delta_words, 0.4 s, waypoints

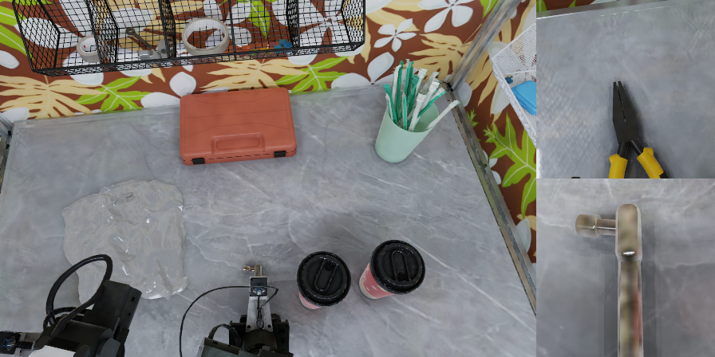R -19 769 87, -5 78 62, 100 4 3, 20. L -379 728 28, -76 64 9, 11 -1 99, 44. Camera 799, 0 90 44, 100 0 0

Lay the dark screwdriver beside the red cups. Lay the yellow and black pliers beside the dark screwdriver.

R right 12 down 11 near 4 tipaway 1 ccw 1 tipright 2 close 10 L right 0 tipaway 0 open 1
